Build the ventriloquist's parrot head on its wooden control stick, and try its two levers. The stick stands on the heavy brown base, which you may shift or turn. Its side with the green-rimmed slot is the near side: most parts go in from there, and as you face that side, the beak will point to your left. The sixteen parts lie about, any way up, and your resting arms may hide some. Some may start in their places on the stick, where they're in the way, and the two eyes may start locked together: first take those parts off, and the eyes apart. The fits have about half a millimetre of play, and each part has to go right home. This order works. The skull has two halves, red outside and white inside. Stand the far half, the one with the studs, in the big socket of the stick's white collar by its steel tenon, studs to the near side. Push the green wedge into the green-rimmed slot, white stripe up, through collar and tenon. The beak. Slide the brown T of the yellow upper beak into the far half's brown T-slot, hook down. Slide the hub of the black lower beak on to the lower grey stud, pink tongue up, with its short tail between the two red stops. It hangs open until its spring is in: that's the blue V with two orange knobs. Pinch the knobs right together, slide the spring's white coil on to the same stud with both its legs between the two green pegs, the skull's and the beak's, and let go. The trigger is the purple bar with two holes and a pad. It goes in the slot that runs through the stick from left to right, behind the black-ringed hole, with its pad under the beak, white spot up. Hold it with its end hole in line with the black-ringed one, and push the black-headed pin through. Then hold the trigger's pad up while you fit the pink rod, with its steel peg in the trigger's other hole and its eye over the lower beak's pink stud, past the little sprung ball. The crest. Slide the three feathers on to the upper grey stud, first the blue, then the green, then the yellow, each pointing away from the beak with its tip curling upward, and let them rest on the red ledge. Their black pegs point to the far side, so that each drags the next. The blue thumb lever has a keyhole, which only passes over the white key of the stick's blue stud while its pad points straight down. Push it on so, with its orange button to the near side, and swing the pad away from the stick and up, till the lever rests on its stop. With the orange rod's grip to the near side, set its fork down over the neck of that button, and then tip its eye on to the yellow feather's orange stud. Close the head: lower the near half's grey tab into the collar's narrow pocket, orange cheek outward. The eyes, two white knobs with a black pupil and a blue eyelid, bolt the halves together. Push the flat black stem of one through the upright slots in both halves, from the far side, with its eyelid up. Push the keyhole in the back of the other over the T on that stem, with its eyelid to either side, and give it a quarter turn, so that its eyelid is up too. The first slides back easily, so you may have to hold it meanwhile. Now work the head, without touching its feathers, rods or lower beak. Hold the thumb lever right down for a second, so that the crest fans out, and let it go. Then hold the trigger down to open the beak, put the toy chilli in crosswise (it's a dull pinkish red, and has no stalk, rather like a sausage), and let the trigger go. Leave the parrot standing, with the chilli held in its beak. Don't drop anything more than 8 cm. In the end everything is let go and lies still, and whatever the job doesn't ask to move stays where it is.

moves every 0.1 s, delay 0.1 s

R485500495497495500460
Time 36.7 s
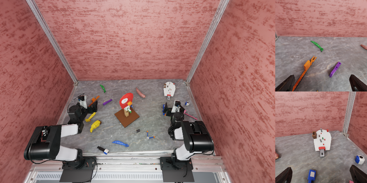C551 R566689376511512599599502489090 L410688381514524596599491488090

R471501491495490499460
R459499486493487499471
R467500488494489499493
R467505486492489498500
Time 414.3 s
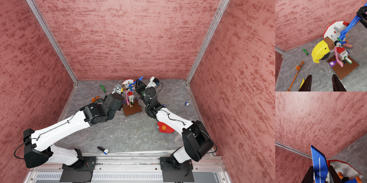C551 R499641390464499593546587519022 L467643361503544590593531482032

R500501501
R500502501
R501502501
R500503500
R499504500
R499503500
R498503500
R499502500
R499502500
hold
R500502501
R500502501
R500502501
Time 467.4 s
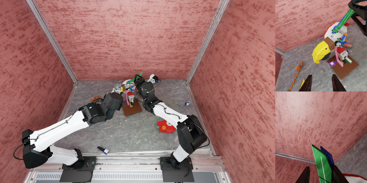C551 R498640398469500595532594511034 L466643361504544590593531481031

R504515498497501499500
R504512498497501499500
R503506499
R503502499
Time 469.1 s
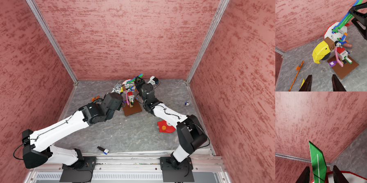C551 R499644397469503595532594508034 L466643361504544590593531481031

hold
hold
R501500493 L490511498496502499506
R502500486 L480523497493504499506
R503499482 L474528496491505498500
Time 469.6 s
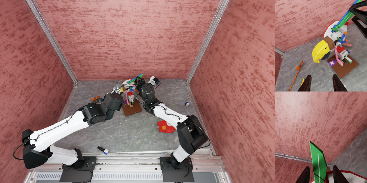C551 R499644397469503595532594508034 L466643361504545589593531480034

R504497480 L473526494491507496500
R503498479 L478524492491509494500
R501501480 L483523492492510494500
R499502487 L485524492491511494500
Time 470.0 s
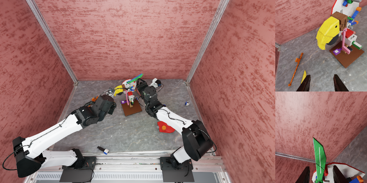C551 R503642391470502595532595508034 L454656359507556582592529473037

R497503494 L486526492491512494500
R496504498 L488523493492512494500
R495505498 L485522492493511494500
R495505498 L484521494494511495500
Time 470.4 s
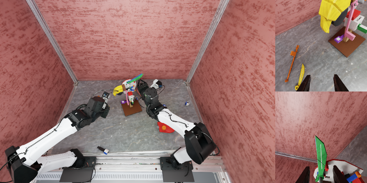C551 R503642389470501595531595509034 L447666357512564576591523466037

R495505498 L483520494495510495500
R496505499 L482520495496510496500
R498504500 L481520496496510497500
R499503501 L481519497497509497500
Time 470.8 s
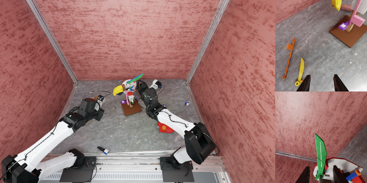C551 R502642388470502595531595508034 L438675355517571569590518460037

R499503501 L480519497497509498500
R499503501 L480520497498509498500
R499503501 L479519498498509498500
R499503501 L478519499498509499500
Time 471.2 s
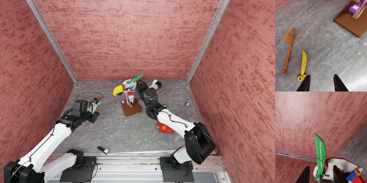C551 R502642388470502595531595508034 L426685353518577562589515456037

R499503501 L477519501499509500500
R499502501 L476522501498508500500
R499502501 L477523500497508502500
L478521500497507502500
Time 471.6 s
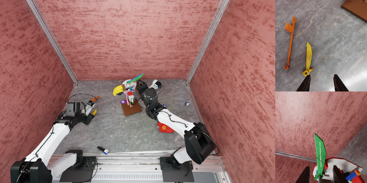C551 R502643388470502595532595508034 L415693353517581557588513454037

L478519500498507503500
L477519499498506503500
L486513500499505502500
L489512500499505501500
